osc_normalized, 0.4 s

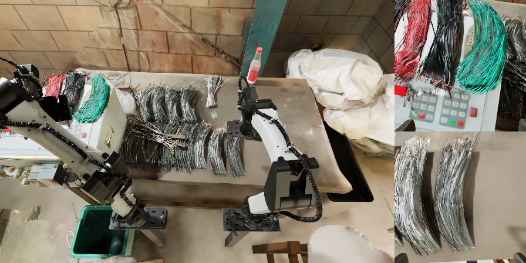R 279 -185 157, 24 -4 -97, -8 -100 2, 93. L 215 414 387, 69 11 -72, 17 -98 2, 93. Camera -187 -4 877, 56 0 -83, 1 -100 1

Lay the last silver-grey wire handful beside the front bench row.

[-0.022, -0.008, 0.026, -0.001, -0.009, 0.005, -1.00, -0.002, -0.003, 0.003, 0.003, -0.002, 0.000, -1.00]
